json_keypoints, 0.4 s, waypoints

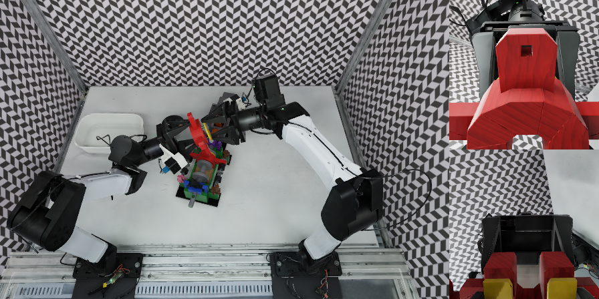R 310 -10 290, -3 95 -32, -22 -32 -92, 57. L 308 37 274, 29 -93 24, -22 -31 -93, 64. Camera -119 -39 880, 52 -1 -85, -1 -100 1
{"right": {"points": [313.2, -123.3, 328.1, 318.7, 2.5, 325.1, 301.6, -22.0, 254.1]}, "left": {"points": [272.2, 148.5, 246.1, 298.2, 24.6, 235.7, 316.9, 50.3, 313.2]}}

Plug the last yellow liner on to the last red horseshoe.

{"right": {"points": [310.9, -117.6, 327.1, 312.0, 1.7, 305.2, 304.0, -9.7, 272.1]}, "left": {"points": [272.1, 148.4, 245.8, 302.7, 30.7, 254.3, 312.3, 44.0, 294.2]}}
